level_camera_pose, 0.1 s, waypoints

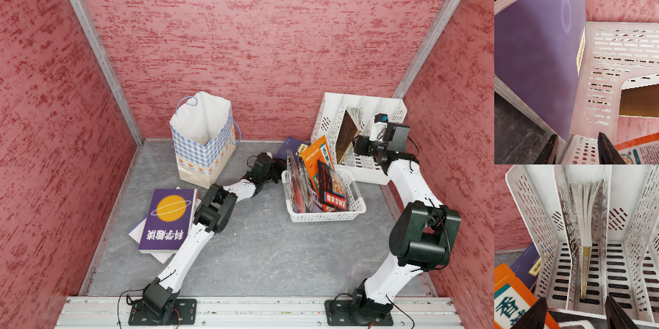R 445 643 655, -3 52 86, 99 12 -4, 55. L 208 849 704, 82 21 53, 15 -98 14, 35. Camera 885, 2 77 64, 100 -2 0
R611661414497552586599512496055 L552712426582521553515402514035

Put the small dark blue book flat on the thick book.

R611661414497552586599511497055 L548711431578517560513402512035
